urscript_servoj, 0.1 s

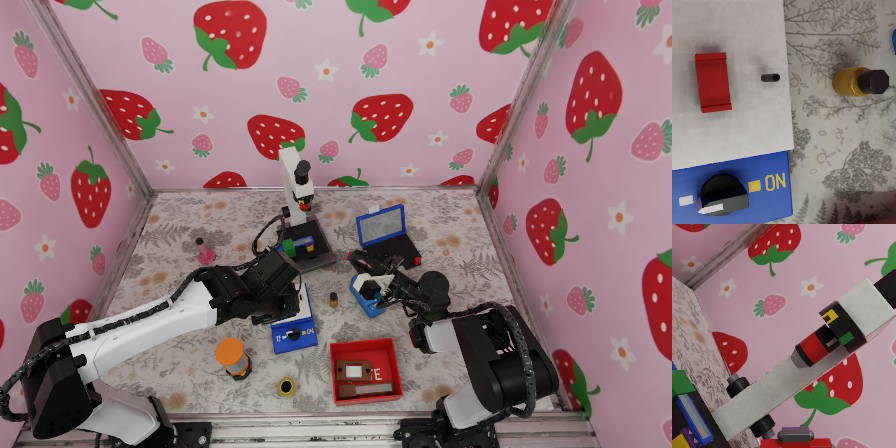R joints 14 87 20 77 -40 -47, 321 -120 209, 59 80 12, 42 -44 80, 23. L joints -52 86 68 -46 -7 -61, 236 37 147, 37 -27 -89, 12 -93 34, 23. Camera -141 -67 884, 64 -1 -77, -2 -100 -1
servoj([0.2371, 1.5204, 0.3456, 1.3363, -0.6974, -0.8247]) # right
rq_move(193) # right
servoj([-0.9027, 1.5053, 1.1921, -0.8061, -0.1187, -1.0592]) # left
rq_move(192) # left

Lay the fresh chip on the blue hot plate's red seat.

rq_move(255) # right
servoj([-1.0118, 1.5859, 1.1637, -0.7700, -0.4616, -1.1402]) # left
rq_move(255) # left
